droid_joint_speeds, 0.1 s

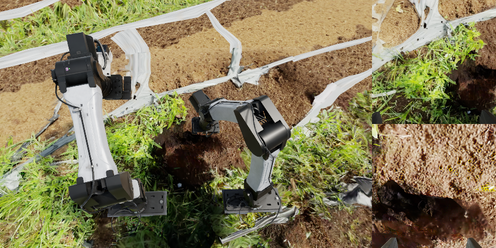R joints 29 105 56 -30 5 28, 304 -54 353, 20 3 -98, 1 -100 -2, 66. L joints 13 77 99 -84 7 11, 276 252 674, 49 -2 -87, -1 -100 1, 95. Camera -162 44 1237, 49 -2 -87, -3 -100 1

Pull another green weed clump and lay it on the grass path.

[0.25, 0.30, 0.48, -0.13, 0.05, -0.07, 0.30, 0.00, 0.00, 0.00, 0.00, 0.00, 0.00, 0.00]
